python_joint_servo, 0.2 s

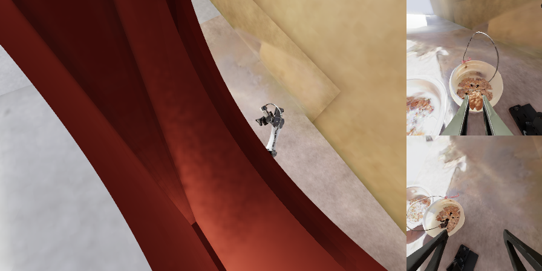R joints -115 70 103 -90 -34 -40, -7 -420 382, 32 -65 -69, -90 -43 -1, 93. L joints -49 108 85 -8 54 21, 225 -285 256, -27 -92 -30, -96 26 7, 24. Camera 608 384 1904, -7 -43 -90, -99 17 0
right.servo_j([-2.000, 1.227, 1.806, -1.568, -0.595, -0.691])
right.gripper.move(0.093)
left.servo_j([-0.852, 1.878, 1.487, -0.138, 0.934, 0.364])
left.gripper.move(0.024)

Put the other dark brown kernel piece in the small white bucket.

left.servo_j([-0.922, 2.037, 1.664, -0.046, 0.817, 0.276])
left.gripper.move(0.021)
